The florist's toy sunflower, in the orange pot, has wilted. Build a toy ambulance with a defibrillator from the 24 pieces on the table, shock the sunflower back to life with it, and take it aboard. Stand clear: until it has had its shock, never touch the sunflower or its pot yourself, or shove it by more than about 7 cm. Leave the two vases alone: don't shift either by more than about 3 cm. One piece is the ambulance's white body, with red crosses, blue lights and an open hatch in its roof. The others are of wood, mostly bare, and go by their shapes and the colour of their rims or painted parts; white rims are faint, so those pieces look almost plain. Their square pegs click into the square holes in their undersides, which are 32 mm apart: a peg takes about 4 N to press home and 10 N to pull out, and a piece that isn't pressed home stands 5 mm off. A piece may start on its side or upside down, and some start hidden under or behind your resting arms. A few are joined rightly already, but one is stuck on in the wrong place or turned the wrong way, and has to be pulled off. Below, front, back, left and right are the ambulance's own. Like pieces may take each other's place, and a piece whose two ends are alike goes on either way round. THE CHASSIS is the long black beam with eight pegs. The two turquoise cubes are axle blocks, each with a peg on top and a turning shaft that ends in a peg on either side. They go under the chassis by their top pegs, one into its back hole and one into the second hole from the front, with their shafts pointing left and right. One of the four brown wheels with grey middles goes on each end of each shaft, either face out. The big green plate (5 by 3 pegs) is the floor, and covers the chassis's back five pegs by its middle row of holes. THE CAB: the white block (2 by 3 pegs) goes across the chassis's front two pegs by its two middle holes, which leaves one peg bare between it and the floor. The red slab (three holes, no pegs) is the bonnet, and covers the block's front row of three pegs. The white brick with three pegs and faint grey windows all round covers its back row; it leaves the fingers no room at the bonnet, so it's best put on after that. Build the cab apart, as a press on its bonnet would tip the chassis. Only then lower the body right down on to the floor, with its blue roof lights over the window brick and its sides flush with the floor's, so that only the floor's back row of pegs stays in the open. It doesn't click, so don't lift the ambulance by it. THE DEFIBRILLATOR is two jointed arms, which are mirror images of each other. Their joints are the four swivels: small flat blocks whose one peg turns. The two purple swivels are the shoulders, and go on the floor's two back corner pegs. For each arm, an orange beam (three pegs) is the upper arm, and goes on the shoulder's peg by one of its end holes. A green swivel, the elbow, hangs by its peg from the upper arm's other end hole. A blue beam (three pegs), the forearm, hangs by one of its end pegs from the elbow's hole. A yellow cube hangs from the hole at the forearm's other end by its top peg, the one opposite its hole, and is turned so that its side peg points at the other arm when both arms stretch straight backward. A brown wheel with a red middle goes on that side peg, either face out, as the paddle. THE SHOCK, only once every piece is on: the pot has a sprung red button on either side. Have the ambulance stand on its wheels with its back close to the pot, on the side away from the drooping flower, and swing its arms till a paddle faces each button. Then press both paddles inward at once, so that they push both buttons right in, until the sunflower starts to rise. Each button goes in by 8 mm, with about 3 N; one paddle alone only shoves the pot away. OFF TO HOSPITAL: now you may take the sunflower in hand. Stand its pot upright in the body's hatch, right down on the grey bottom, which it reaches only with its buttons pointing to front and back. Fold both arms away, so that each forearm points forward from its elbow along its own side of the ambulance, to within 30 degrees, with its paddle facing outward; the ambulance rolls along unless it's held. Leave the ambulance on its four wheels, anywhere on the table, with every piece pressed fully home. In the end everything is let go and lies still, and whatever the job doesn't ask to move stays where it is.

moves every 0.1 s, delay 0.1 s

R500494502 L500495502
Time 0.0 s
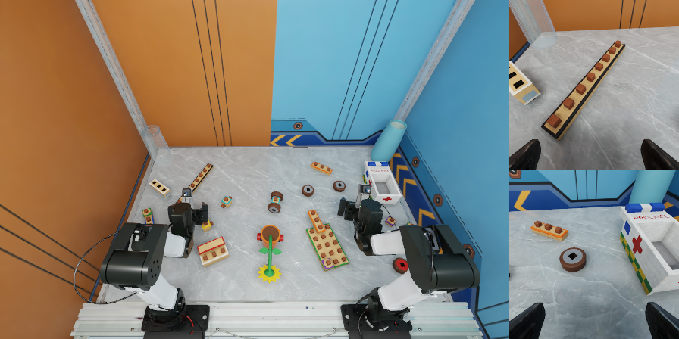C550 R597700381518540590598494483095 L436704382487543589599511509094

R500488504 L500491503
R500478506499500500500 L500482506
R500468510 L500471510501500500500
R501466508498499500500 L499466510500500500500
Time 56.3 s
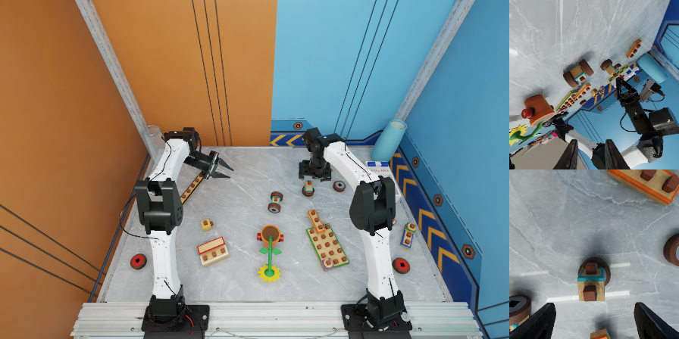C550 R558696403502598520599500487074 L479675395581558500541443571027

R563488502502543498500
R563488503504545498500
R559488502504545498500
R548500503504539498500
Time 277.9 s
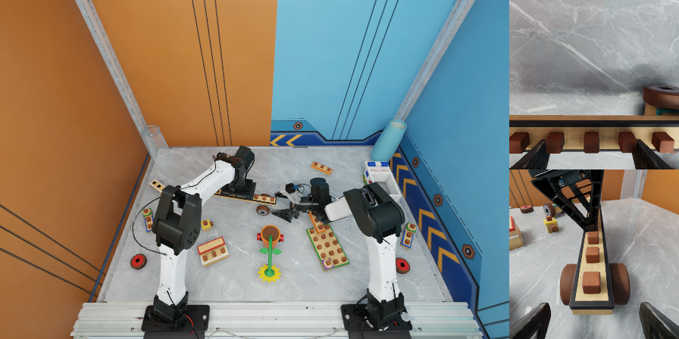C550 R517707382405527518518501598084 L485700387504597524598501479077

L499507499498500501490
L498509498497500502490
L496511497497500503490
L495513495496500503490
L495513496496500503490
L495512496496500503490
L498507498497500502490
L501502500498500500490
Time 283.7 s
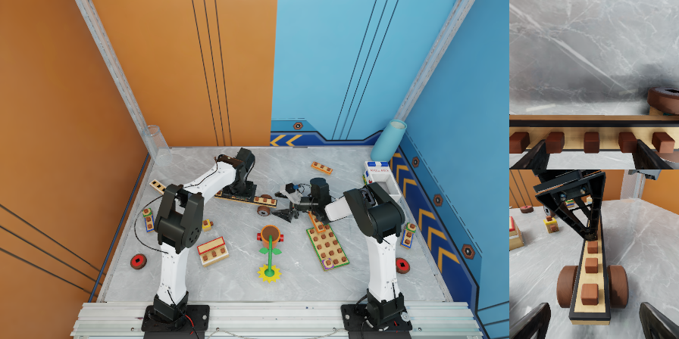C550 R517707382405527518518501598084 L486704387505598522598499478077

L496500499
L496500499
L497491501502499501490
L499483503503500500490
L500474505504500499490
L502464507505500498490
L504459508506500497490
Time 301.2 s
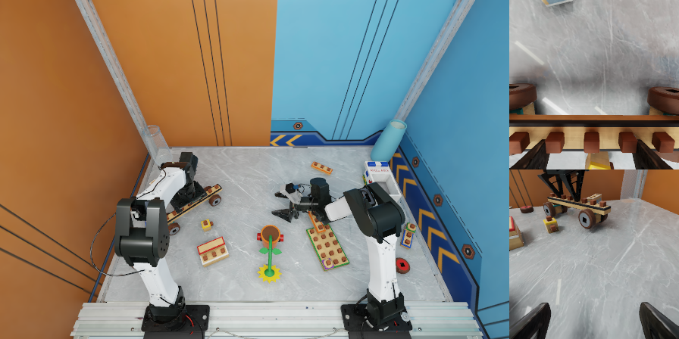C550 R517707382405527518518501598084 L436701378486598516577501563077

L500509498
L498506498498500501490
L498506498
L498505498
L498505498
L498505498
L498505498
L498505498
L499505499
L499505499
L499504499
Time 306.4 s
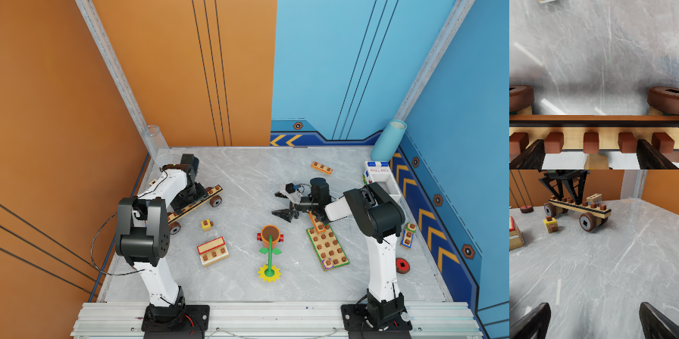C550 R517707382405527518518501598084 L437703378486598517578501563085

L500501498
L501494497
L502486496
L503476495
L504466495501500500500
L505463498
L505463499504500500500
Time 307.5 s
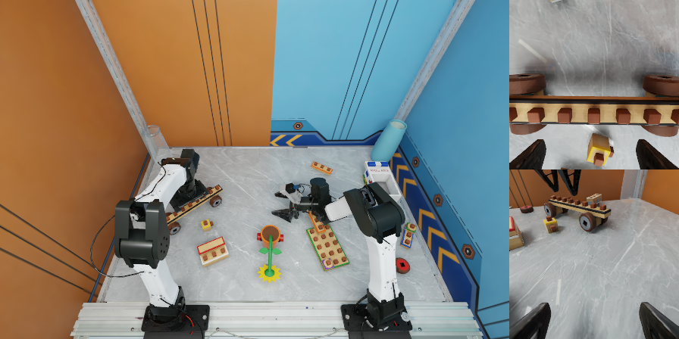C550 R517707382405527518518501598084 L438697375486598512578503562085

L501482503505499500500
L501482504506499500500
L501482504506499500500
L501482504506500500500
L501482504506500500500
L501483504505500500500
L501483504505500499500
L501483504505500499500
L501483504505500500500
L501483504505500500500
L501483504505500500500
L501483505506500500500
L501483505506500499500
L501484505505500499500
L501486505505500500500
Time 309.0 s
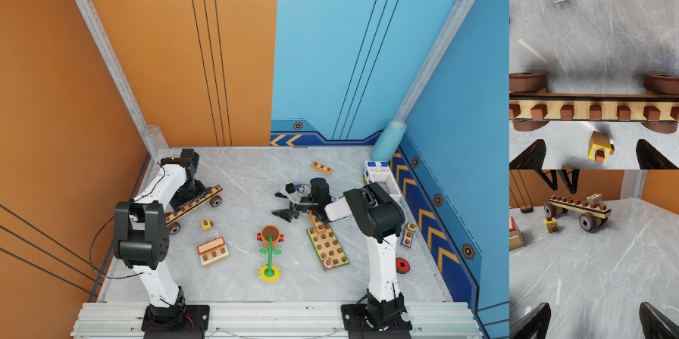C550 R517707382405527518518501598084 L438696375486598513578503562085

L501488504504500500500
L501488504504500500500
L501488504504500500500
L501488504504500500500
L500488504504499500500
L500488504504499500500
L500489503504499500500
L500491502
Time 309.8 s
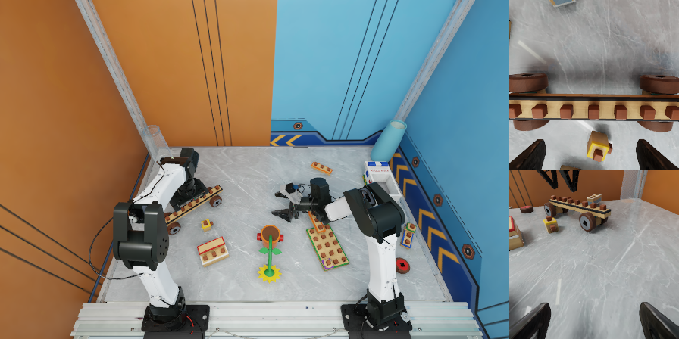C550 R517707382405527518518501598084 L438694375486598514578502562085

L500492502
L501493502
L501493502
L501494502
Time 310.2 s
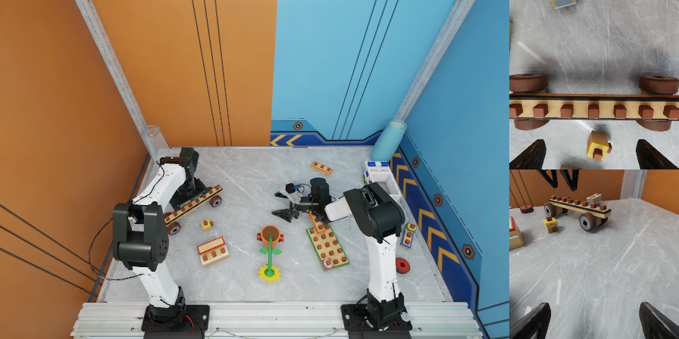C550 R517707382405527518518501598084 L438694375485598515578502563085

L500495502
L500495502
L500495502
R500492500500500500472 L500495502
R500484500500500500472 L500495502
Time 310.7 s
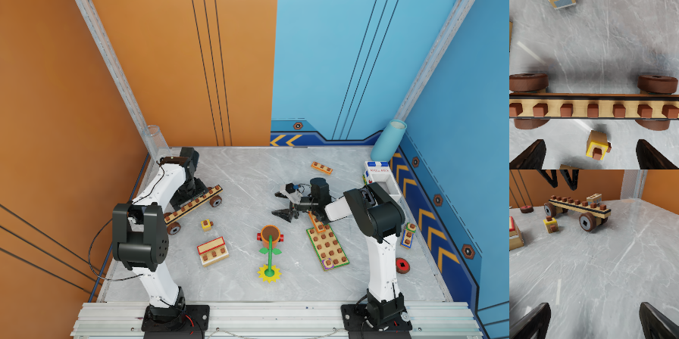C550 R517707382405527518518501598077 L438694376485598515578502563085

R501472499498501499485 L500495502
R502462499497502499500 L500495502
R505462499494504497500 L500496502
R509471498490506495500 L500498501
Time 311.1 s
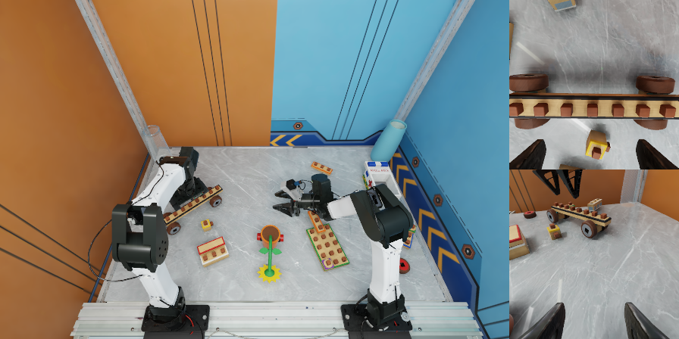C550 R517699381405527518519501598056 L438693376485598516578501563085

R513484498484509492500
R516493497480511490500
R518499496478513488500
R520502495477514487500
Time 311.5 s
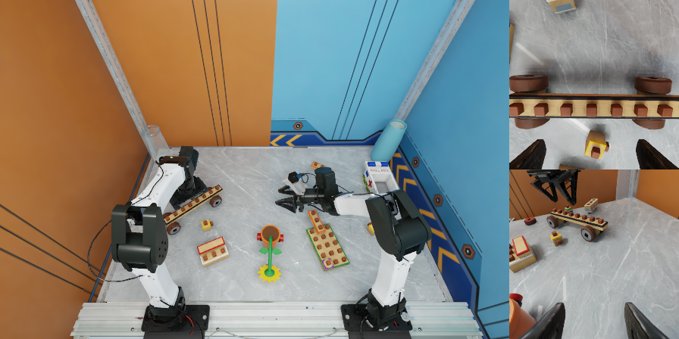C550 R521692380409536520526512596056 L438692376485597517578501563085

R521504495477515486500
R522505495477515486500
R523505494477515485500
R523504492477515484500
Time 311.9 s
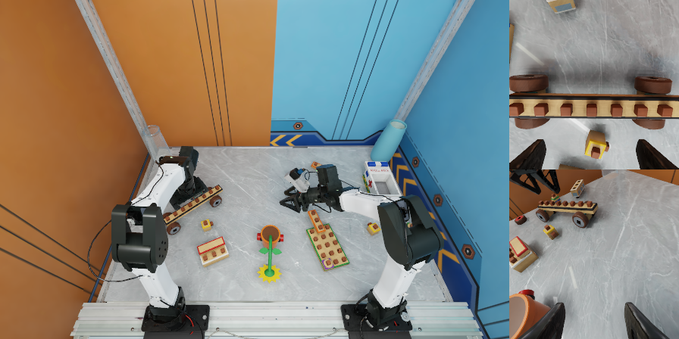C550 R525692378416549522538525589056 L438692376485597517578501563085

R524503491477515483500
R524503490478515483500
R525504489478514482500
R526505487478514481500
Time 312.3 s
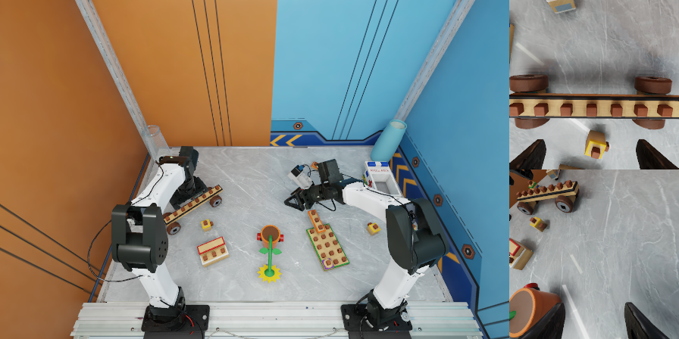C550 R531693377427565521554535577056 L438692376485597517578501563085

R527504486477514480500
R528505484477514479500
R529507483476514478500
R530512481475514477500
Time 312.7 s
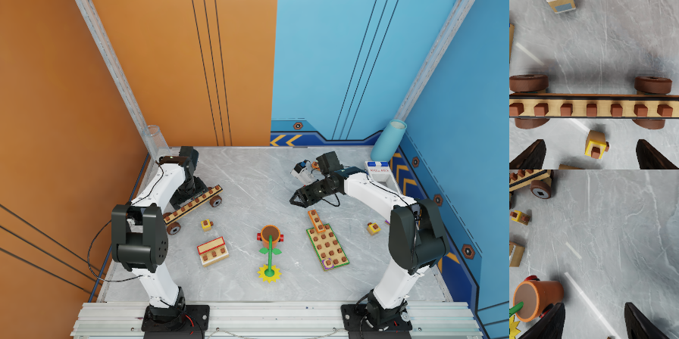C550 R537690375441579518568536563056 L438692376485597517578501563085

R531516479474514475500
R533517477473513473500
R533515476473512472500
R533512475474511471500
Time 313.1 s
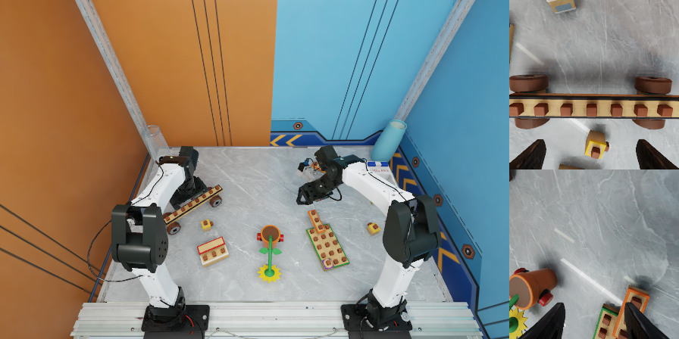C550 R546691374463593506584531545056 L438692376485597517578501563085

R534511472474510469500
R536510471474510468500
R536514470475509468500
R536519470475508468500
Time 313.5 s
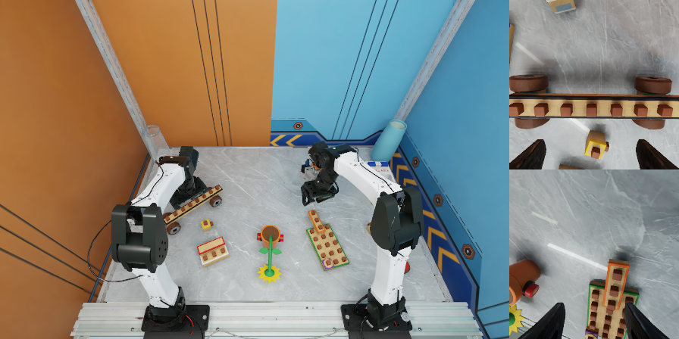C550 R553692371486599492593516532056 L438692376485597517578501563085

R529527470480505476500
R521532473485503483500
R515527476490501489500
R510523482493500493500
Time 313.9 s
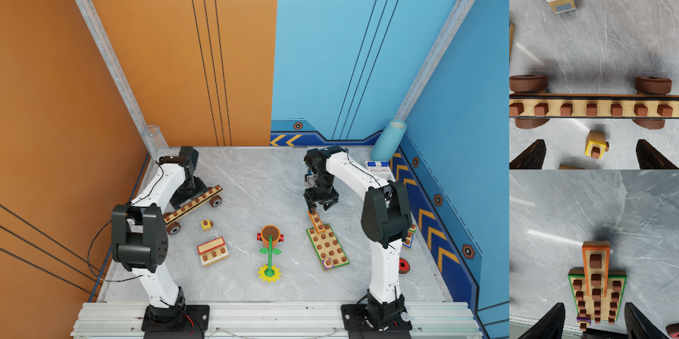C550 R559700365502598478596504526056 L438692376485597517578501563085

R505514489496500495500
R504509491497500496500
R504505492496500496500
R504504490495499495500
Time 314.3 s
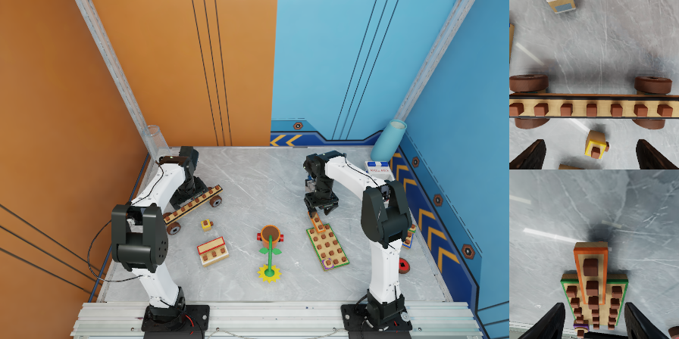C550 R559703365502598478596503526056 L438692376485597517578501563085

R505503489495499495500
R505503489495499495500
R505503489495500496500
R505503489495500496500
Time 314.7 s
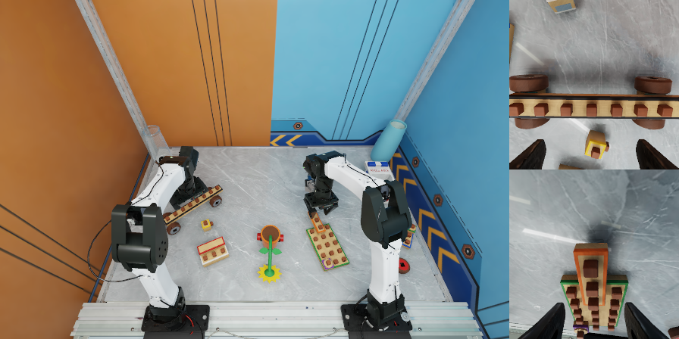C550 R559703365503598479596503526056 L438692376485597517578501563085

R505503489495500496500
R505503489495500496500
R505503489495500496500
R505502489495499496500
R504502489495499496500
R504502489495499496500
R504502489495499496500
R504502489495500496500
R505502489495500497500
R504502490495500497500
R504502490495500497500
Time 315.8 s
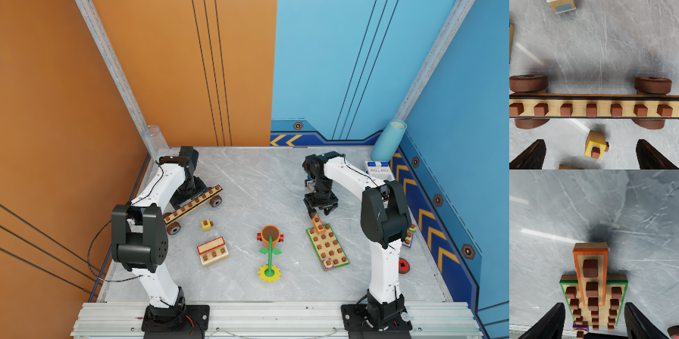C550 R559704365504598479596502527056 L438692376485597517578500563085

R504502491495500497500
R504502491495500497500
R504502492495500498500
R504502492496500498500
R504502492496500498500
R504502492496500498500
R503508488495500497500
R503514485494500497500
R502514486495500497500
R500514491497500498500
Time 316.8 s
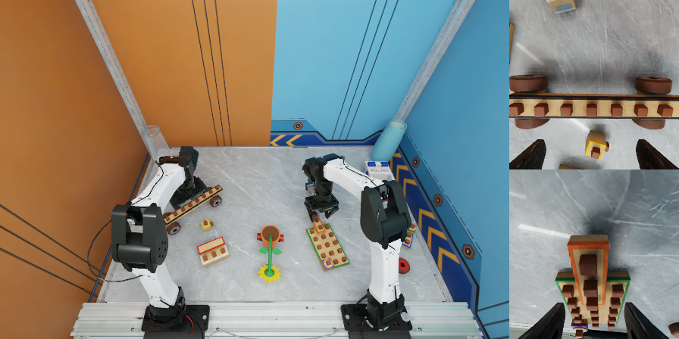C550 R560706361506596474596501526056 L438692376485597517578501563085

R499513496
R500513497
R500513497
R500510498
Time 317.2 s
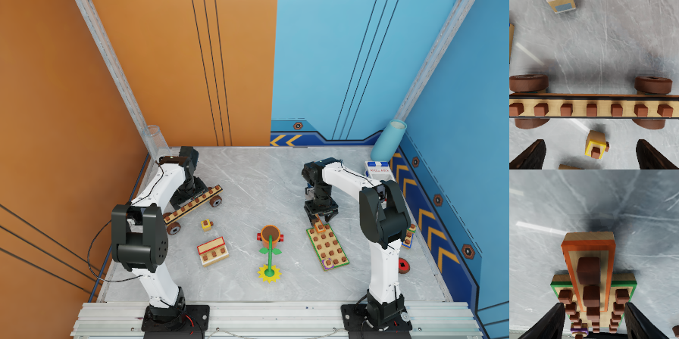C550 R560709360507596473596501526056 L438692376485597517578501563085

R500510498
R500510498
R500511497
R500508498
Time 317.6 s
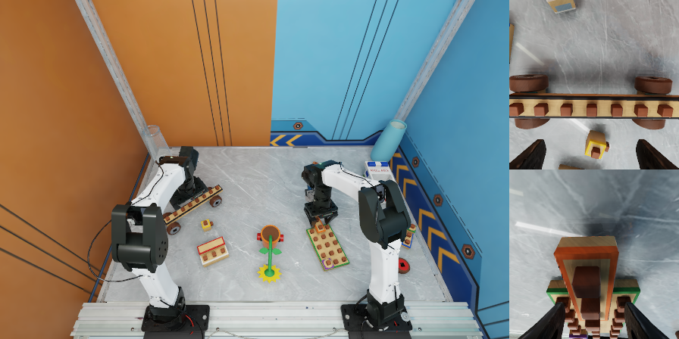C550 R560711359507596473596501526056 L438692376485597517578501563085

R499506498
R500505497
R500504497
R500503497
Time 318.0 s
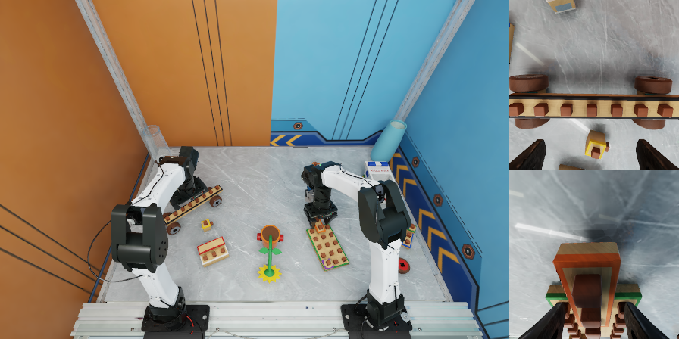C550 R560712359506596474596501526056 L438692376485597517578501563085

R500503497
R500503496
R500503497
R500503497
R500503497
R500503497
R500503497
R500503497
R501503497
R501503497
R501503497
R501503497
R501503497
R501502497
R501501497
hold
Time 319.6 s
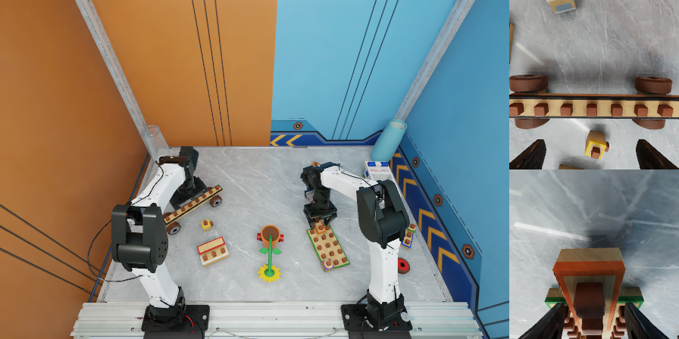C550 R560713359507596473596500526056 L438692376485597517578501563085

hold
hold
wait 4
R500498499499500500460
R500499499499500500460
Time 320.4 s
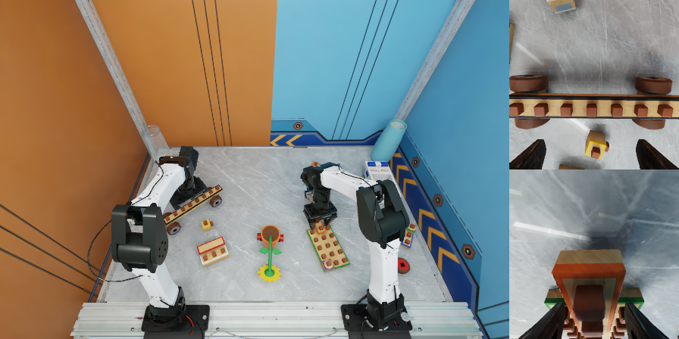C550 R560713359507596473596500526038 L438692376485597517578501563085

R500499500500500500462
R500499500500500500470
R500499500500500500470
R500499501500500500470
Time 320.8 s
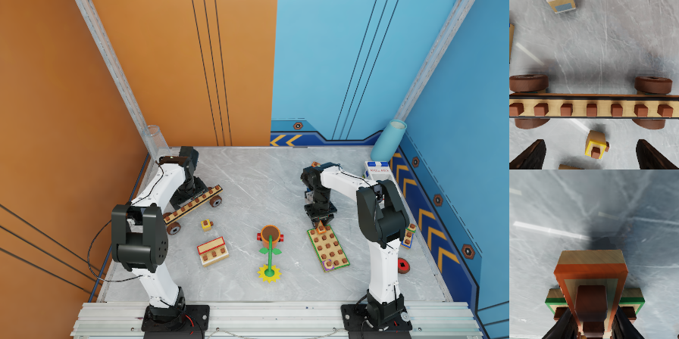C550 R560713359507596473596500526031 L438692376485597517578501563085

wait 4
R500489500
R500480499
R500462499502500501490
R500446500505500502490
R500431500509500504490
R500421499513500506490
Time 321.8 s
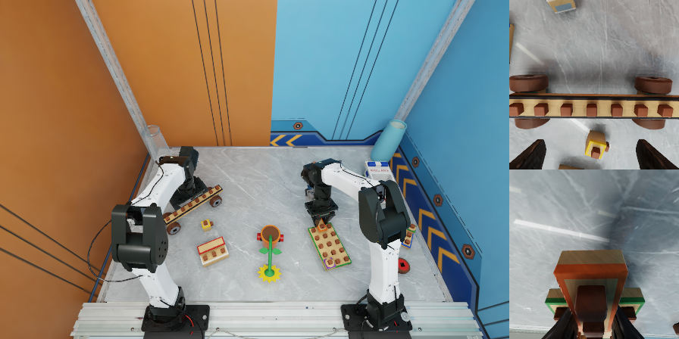C550 R560707359507596473596500526031 L438692376485597517578501563085

R498419500514503507490
R496423500514507507490
R489435503511519507490
R483446505509530507490
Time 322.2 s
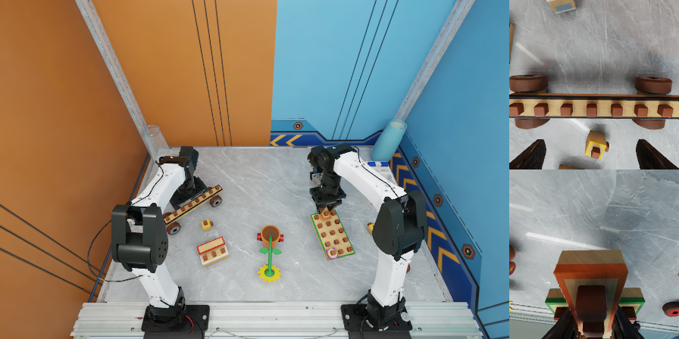C550 R559683361501599488598502521031 L438692376485597517578501563085

R478462506505538507490
R475474506501543507490
R474486505496546507490
R474493507494548507490
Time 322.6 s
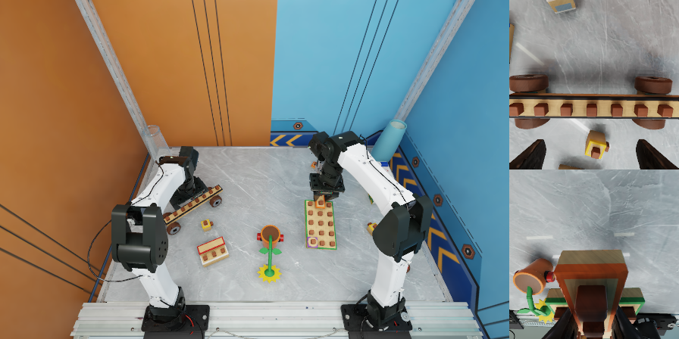C550 R552674364492600495599507485031 L438692376485597517578501563085

R473495507492548507490
R473493508492548507490
R472491510492548507490
R472491510491548507490
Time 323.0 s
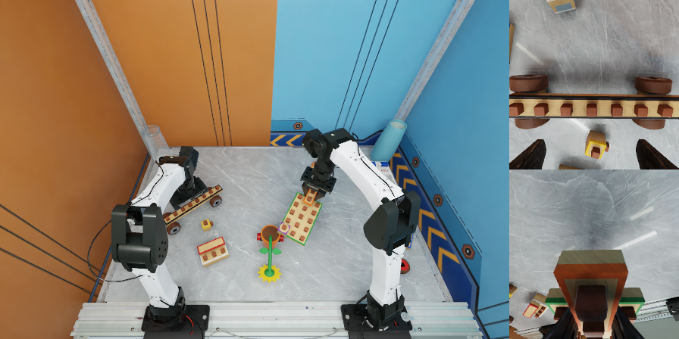C550 R546675368486599493585508447031 L438692376485597517578501563085

R470497510489548506490
R469503511488548506490
R469517515488542506490
R469528520490536506490
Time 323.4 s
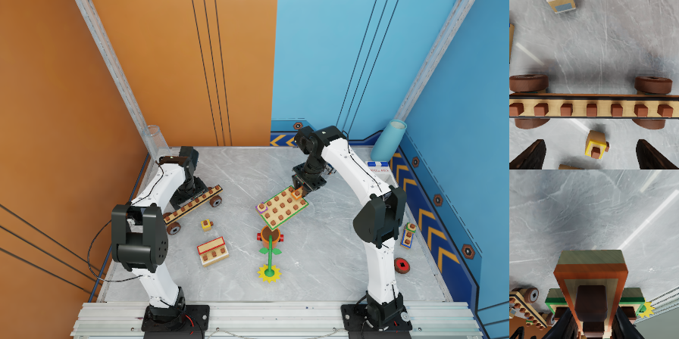C550 R538677372480598492553504415031 L438692376485597517578501563085

R471537527496525506490
R471542533501516507490
R472545534504509507490
R473546535506505507490
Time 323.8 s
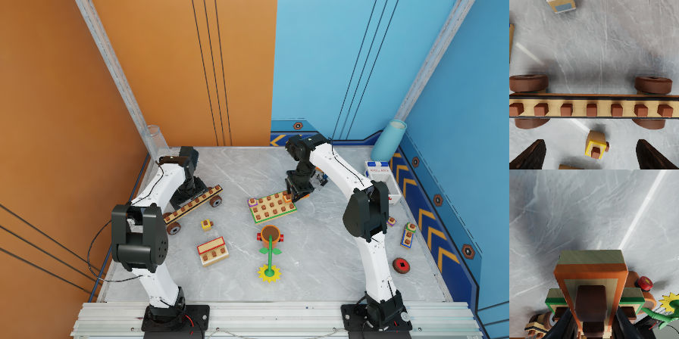C550 R532693377479597486530493405031 L438692376485597517578501563085

R476542530507503507490
R479536525507502507490
R483523520507501507490
R485514518507500507490
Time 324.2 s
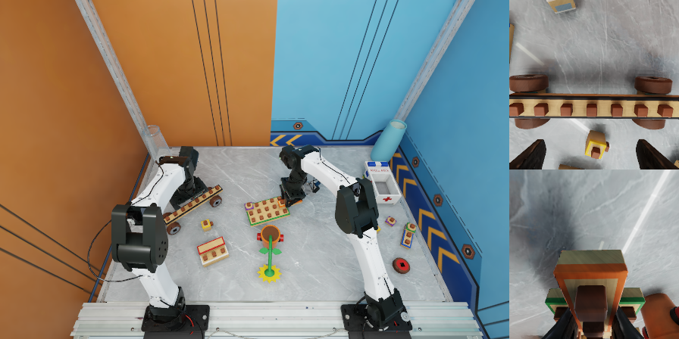C550 R529707381479597486528492404031 L438692376485597517578501563085

R487504515507500507490
R488499513506500506490
R489496511505500506490
R489495510505500506490
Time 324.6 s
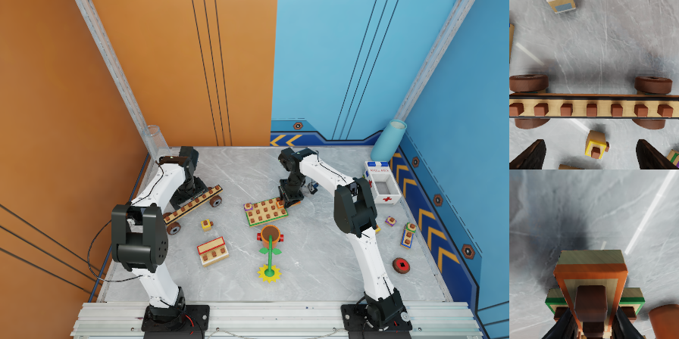C550 R528711382478597488528494404031 L438692376485597517578501563085

R490495510505500506490
R490495510505500506490
R490494509505500505490
R490494510505500505490
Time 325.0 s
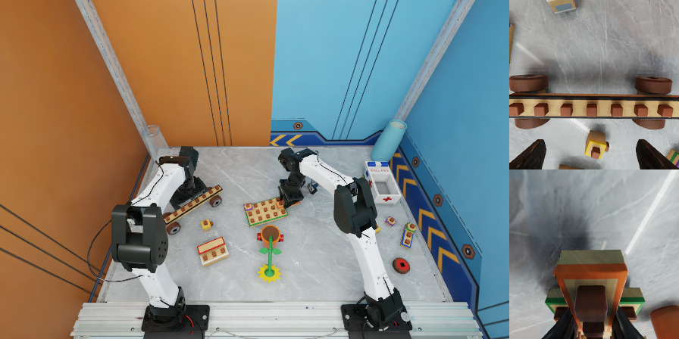C550 R528711382478597488528495404031 L438692376485597517578501563085

R490493509504500505490
R490493510504500505490
R490494510504500505490
R491493510505500505490
R491493510505500505490
R491493510505500505490
R491493510505500505490
R491493510505500505490
R491493509504500505490
R493493507503500504490
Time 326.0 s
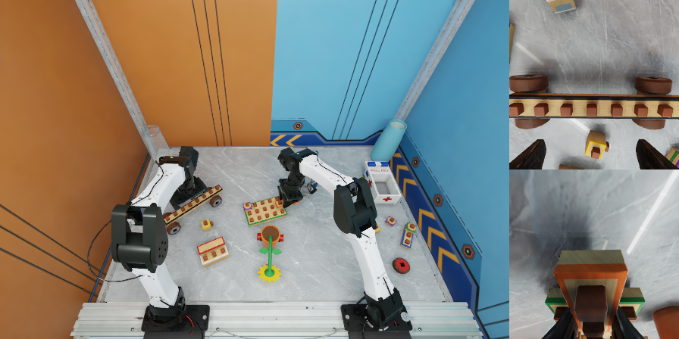C550 R527711383476597490528497404031 L438692376485597517578501563085

R495494505502500503490
R496494504502500502490
R496494504502500502490
R496494504502500502490
R496494504502500502490
R496494504502500502490
R496494504502500502490
R498497504
R500500504
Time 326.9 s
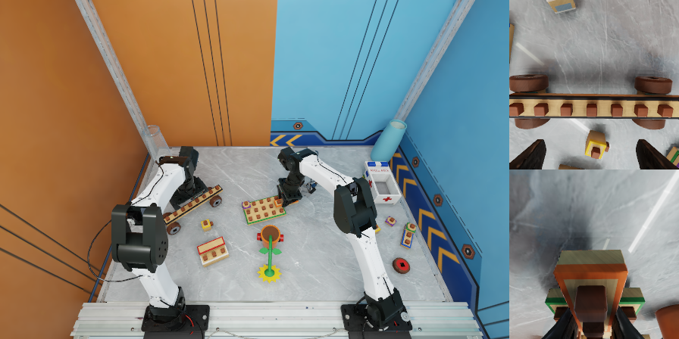C550 R526711384474596491528498404031 L438692376485597517578501563085

R502502502
R503505501
R505508500
R506507499
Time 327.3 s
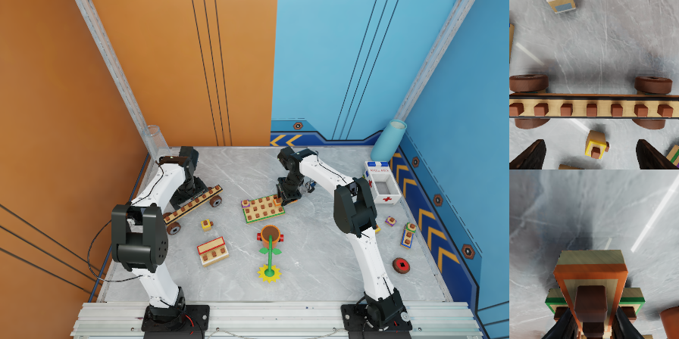C550 R525711385473596492528500404031 L438692376485597517578501563085

R506508499
R505509499
R505509499
R505509499
